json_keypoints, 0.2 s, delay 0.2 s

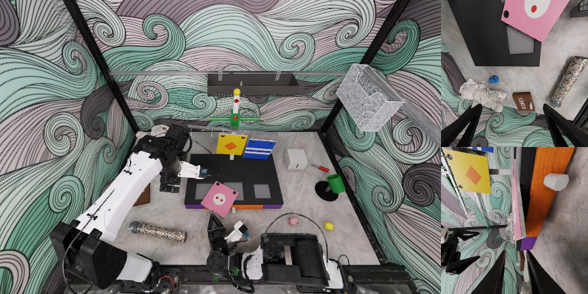R 191 86 70, 97 24 -9, -9 -2 -100, 36. L 298 218 212, 28 4 -96, -96 10 -28, 96. Camera -55 59 792, 65 0 -76, 0 -100 0
{"right": {"points": [74.9, 57.0, 80.7, 193.2, 86.8, 98.0, 188.5, 86.0, 42.7]}, "left": {"points": [264.6, 212.9, 327.4, 242.8, 223.8, 196.3, 354.0, 212.2, 228.5]}}

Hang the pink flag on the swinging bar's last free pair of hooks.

{"right": {"points": [85.3, 54.8, 78.5, 203.5, 84.8, 95.6, 198.8, 84.0, 40.9]}, "left": {"points": [265.9, 211.8, 327.5, 244.0, 222.4, 196.2, 355.8, 210.8, 228.8]}}
